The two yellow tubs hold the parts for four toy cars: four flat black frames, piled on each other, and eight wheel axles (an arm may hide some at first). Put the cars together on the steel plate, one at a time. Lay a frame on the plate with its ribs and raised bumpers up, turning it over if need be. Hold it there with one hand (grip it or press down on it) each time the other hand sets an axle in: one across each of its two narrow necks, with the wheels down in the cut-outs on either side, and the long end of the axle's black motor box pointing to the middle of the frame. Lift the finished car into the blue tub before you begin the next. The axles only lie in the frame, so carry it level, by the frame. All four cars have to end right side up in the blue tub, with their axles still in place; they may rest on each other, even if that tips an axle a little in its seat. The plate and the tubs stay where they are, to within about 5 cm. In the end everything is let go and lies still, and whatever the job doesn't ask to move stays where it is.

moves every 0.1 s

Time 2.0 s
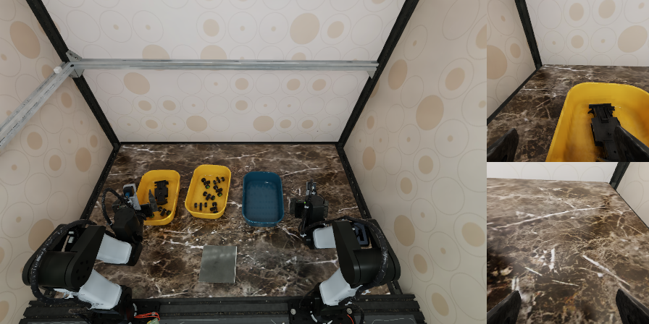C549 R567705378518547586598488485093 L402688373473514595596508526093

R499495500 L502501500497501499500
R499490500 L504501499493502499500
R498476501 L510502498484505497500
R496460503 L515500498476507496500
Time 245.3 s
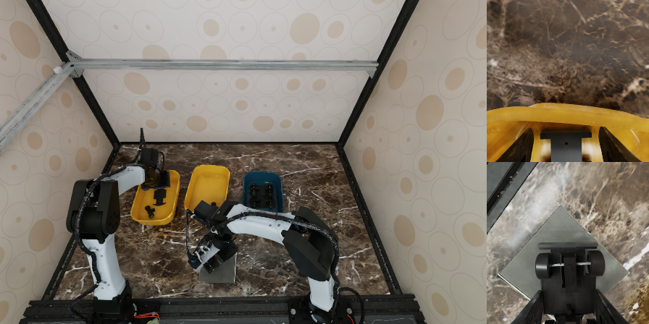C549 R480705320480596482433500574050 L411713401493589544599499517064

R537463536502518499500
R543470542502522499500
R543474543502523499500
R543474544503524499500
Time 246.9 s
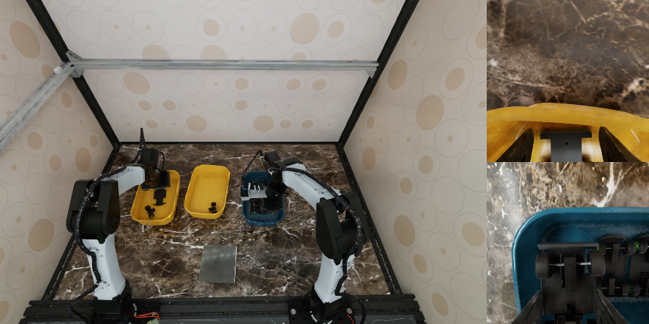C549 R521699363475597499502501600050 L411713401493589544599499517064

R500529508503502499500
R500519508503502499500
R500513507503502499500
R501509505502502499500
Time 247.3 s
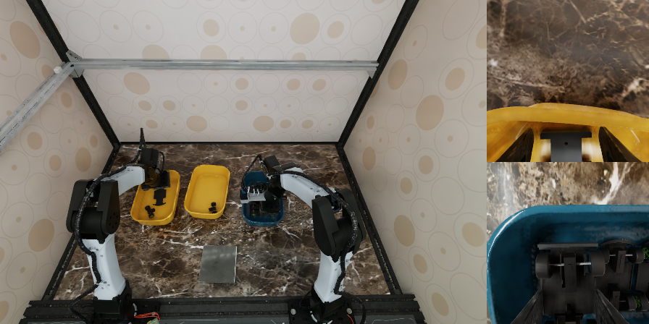C549 R520704364474597501502499600050 L411713401493589544599499517064

R502507502
R503506501
R503506500
R503505500
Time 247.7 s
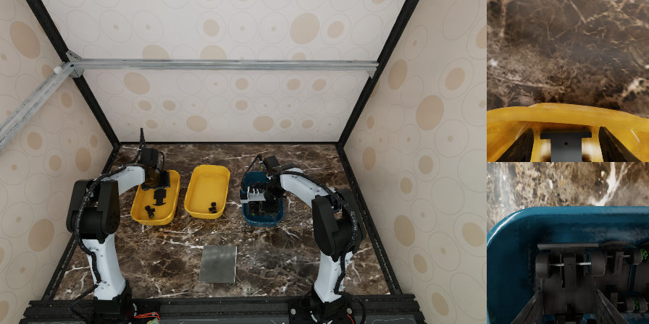C549 R520705365474596502502498600050 L411713401493589544599499517064

R503506500
R503506499
R503506499
R503505499
R503505499
R503505499
R503505499
R503505499
R503505499
R503505499
R503505500
R502503500
R501502501
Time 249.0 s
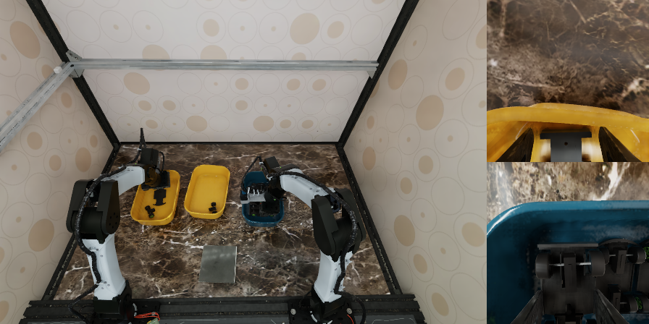C549 R521706365475597502503498600050 L411713401493589544599499517064

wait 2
R501504500
R501506500
R501510500
R500513500
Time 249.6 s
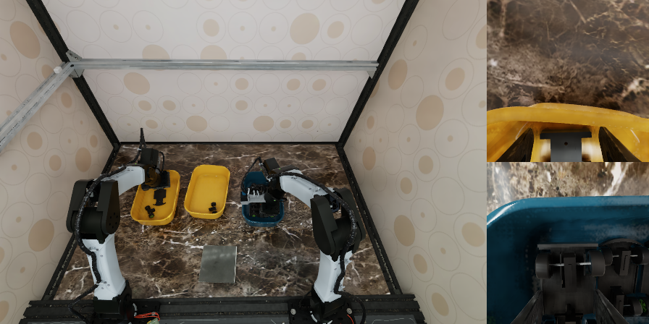C549 R521707364475597502503499600050 L411713401493589544599499517064

R500516500 L500501500
R500518501 L500502500
R500515502 L500503500
R500512503 L500504500
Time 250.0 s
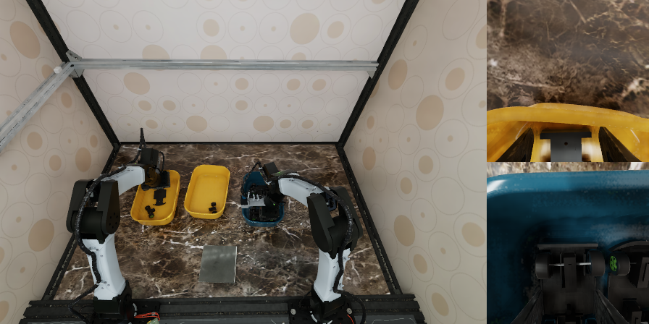C549 R521713364475597501503500600050 L411713401493589544599499517064

R499507504 L500505499
R499505503 L500505499
R500503502 L500505500
R500502501 L500504500
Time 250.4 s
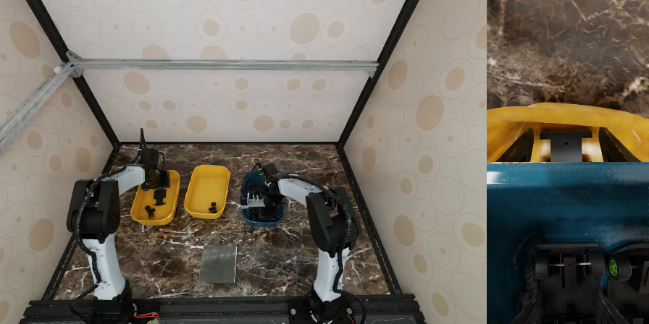C549 R521714364475597502503499600050 L411713401493589544599499517064

R500502501 L500504500
R500502501 L500503500
R500502501500500500514 L500503500
R501502501500500500509 L500503500
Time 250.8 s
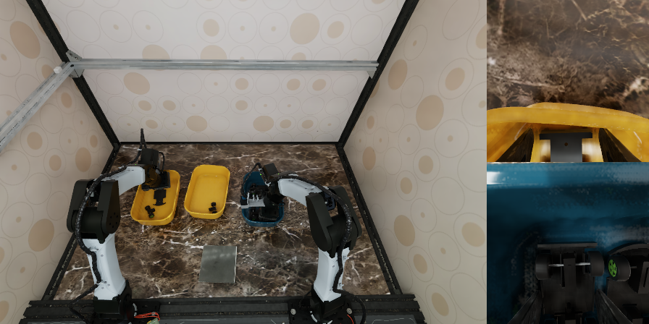C549 R521714365475597502503498600057 L411714401493590544599499517064

R501502500500500500505 L500503500
L500503500
L500502501
hold
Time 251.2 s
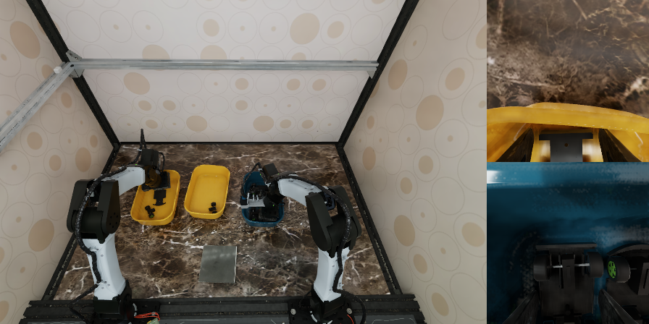C549 R521715365475597503503498600059 L411714401493589544599499517064

hold
L500502500500500500495
L500501500500500500495
L500501500500500500493
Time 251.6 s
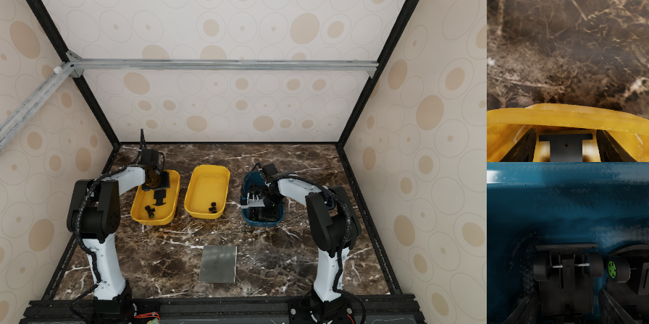C549 R521715365475597503503498600059 L411714401493589544599499517058

L500501500500500500493
L500501500500500500493
L500501500500500500493
L500502499500500500493
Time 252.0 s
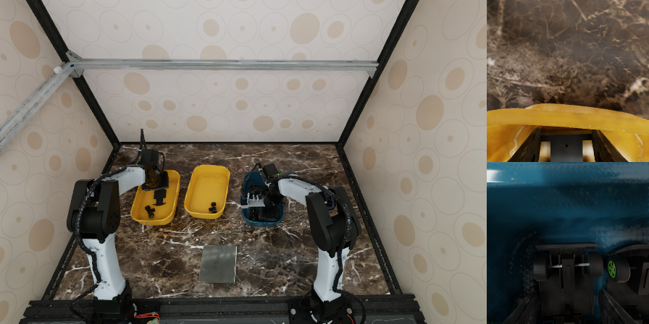C549 R521715365475597503503498600059 L411714401493589545599499517049

L500501499500500500493
L500501499500500500495
L500501499499500500495
R501499499 L500502499499500500506
